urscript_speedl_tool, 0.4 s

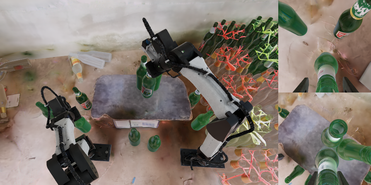R 55 606 426, -32 86 39, 81 3 59, 28. L -362 849 294, -24 88 41, 85 -1 53, 52. Camera 871, 0 89 45, 100 0 0

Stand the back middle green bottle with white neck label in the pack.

speedl(in_tool([0.001, 0.001, -0.002, 0.00, 0.00, -0.01]), a=5) # right
rq_move(255) # right
speedl(in_tool([0.000, 0.000, -0.001, 0.00, 0.00, 0.00]), a=5) # left
rq_move(115) # left
